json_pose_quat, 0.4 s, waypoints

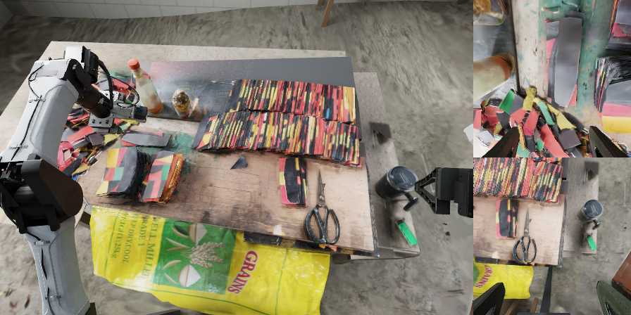R 280 -350 314, 47 2 -88, 1 -100 -2, 92. L 532 371 122, 27 -6 -96, -96 2 -28, 70. Camera 100 0 700, 49 3 -87, 6 -100 0
{"right": {"position": [0.280, -0.350, 0.314], "rotation": [0.011, -0.970, -0.002, -0.244], "gripper": 0.092}, "left": {"position": [0.532, 0.371, 0.122], "rotation": [0.077, -0.689, 0.711, -0.119], "gripper": 0.070}}

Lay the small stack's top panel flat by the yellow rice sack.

{"right": {"position": [0.282, -0.348, 0.313], "rotation": [0.010, -0.970, -0.002, -0.243], "gripper": 0.088}, "left": {"position": [0.479, 0.242, 0.131], "rotation": [-0.004, -0.833, 0.530, -0.159], "gripper": 0.071}}
